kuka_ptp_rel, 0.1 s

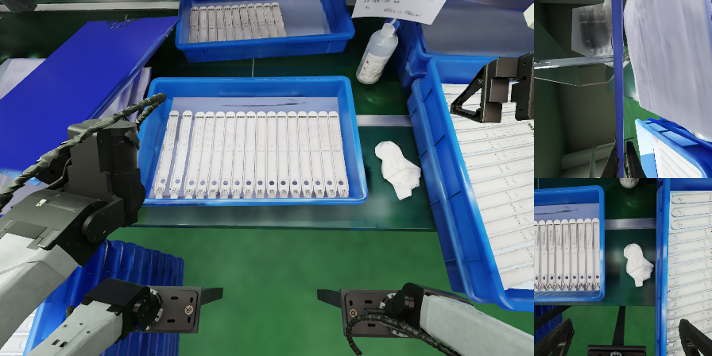R joints -13 76 97 -85 -7 -10, 270 -291 331, 45 2 -89, -1 -100 -3, 93. L joints -11 54 32 -24 -69 47, 234 365 229, 42 87 -26, -13 -22 -97, 7. Camera 55 3 588, 39 1 -92, 2 -100 -1

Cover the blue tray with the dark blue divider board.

L: PTP_REL {A1 0.33, A2 -2.73, A3 -1.77, A4 2.53, A5 3.96, A6 4.09}
L: GRIP(0.4)
